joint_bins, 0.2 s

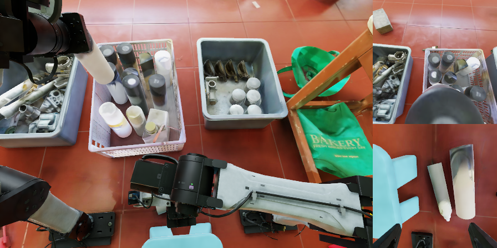R joints 75 95 90 -80 -8 -16, 58 2 180, -11 12 -99, 99 3 -11, 87. L joints -22 105 143 -84 -18 -20, 400 209 403, 72 5 -69, 9 -100 2, 46. Camera 45 -1 717, 39 -6 -92, -6 -100 4

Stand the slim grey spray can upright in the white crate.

137 133 115 141 137 117 236 127 129 129 127 127 129 4
